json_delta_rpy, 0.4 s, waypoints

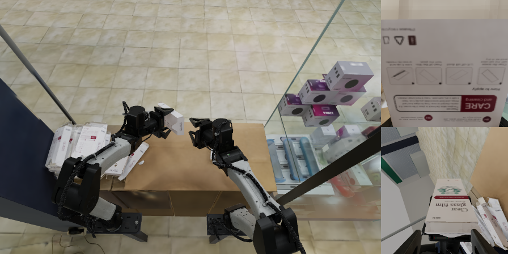R 329 -65 233, 71 61 -36, -47 2 -88, 57. L 393 25 189, 60 -72 -34, 49 -1 87, 81. Camera -129 -47 943, 54 -1 -84, 1 -100 2

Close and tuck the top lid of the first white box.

{"right": {"position": {"x": -32.8, "y": 19.6, "z": 10.0}, "rotation": {"roll": 6.4, "pitch": -1.3, "yaw": 15.9}}, "left": {"position": {"x": 1.0, "y": 0.8, "z": -0.8}, "rotation": {"roll": 0.3, "pitch": 0.2, "yaw": 0.2}, "grip": 0.84}}
